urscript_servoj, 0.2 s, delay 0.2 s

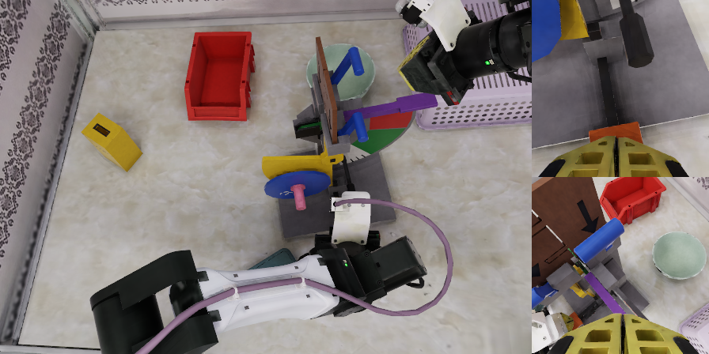R joints 20 106 122 -70 -31 -28, 384 -75 319, 29 65 -70, 86 -50 -10, 0. L joints -67 107 62 -25 -40 -59, 253 -2 51, 70 3 -71, 1 -100 -4, 0. Camera -2 15 853, 40 14 -91, 6 -99 -13
servoj([0.3439, 1.8549, 2.1207, -1.2192, -0.5355, -0.4876]) # right
rq_move(255) # right
servoj([-1.1718, 1.8757, 1.0820, -0.4311, -0.7033, -1.0249]) # left
rq_move(255) # left

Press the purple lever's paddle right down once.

servoj([0.2982, 1.8249, 1.9521, -1.1611, -0.4432, -0.6847]) # right
servoj([-1.1719, 1.8299, 1.0557, -0.4163, -0.6475, -0.9966]) # left
